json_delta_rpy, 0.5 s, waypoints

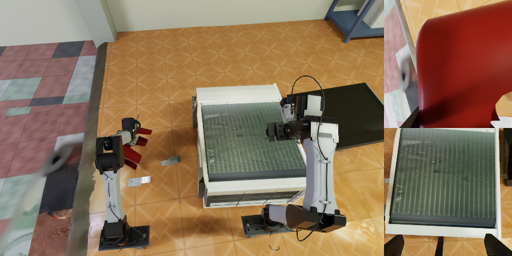R 274 -349 653, 51 1 -86, 2 -100 0, 92. L 555 375 257, 46 37 -81, -25 -82 -51, 53. Camera -130 10 1319, 56 -3 -83, -8 -100 -2

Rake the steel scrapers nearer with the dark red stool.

{"right": {"position": {"x": 0.1, "y": 0.0, "z": 0.1}}, "left": {"position": {"x": 69.4, "y": -13.5, "z": 11.6}, "rotation": {"roll": 14.8, "pitch": -4.9, "yaw": -23.5}, "grip": 0.16}}
